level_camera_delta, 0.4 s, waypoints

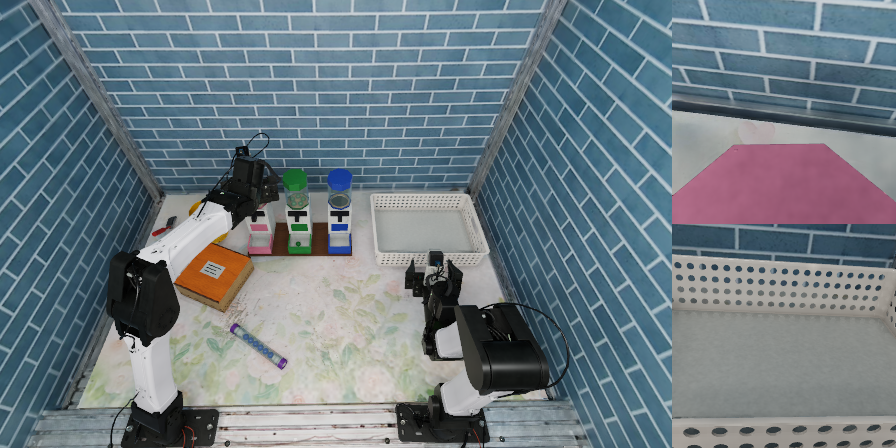R 260 761 486, 12 17 98, 99 -12 -11, 92. L -235 643 671, -16 52 84, 98 1 19, 92. Camera 867, 0 77 64, 100 0 0

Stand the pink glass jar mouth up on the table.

R500500500 L498496505502502499460
